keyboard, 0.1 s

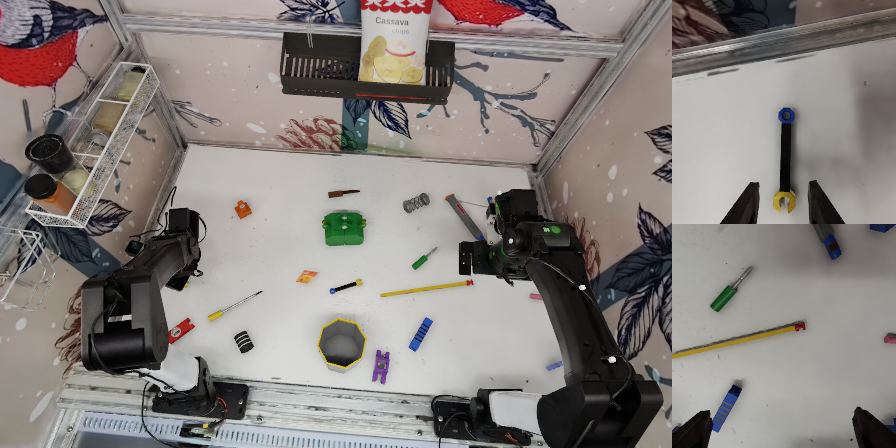R 330 741 353, 2 96 26, 100 0 -8, 89. L -399 882 393, -49 86 13, 25 0 97, 30. Camera 935, 1 85 53, 100 -1 0

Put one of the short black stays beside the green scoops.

L> a1 f3
